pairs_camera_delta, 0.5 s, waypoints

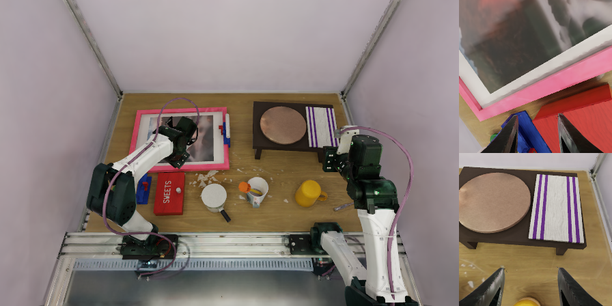R 317 -12 768, 1 -40 91, 100 -1 -1, 34. L -227 22 968, -31 24 92, 78 62 10, 23. Camera 950, 0 -51 -86

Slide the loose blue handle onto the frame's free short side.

R: position x=+0 y=+0 z=+0 rotation rx=-0.1 ry=+0.0 rz=+0.0 grip=+1 | L: position x=-84 y=+85 z=-80 rotation rx=+2.8 ry=-35.8 rz=-18.1 grip=+11
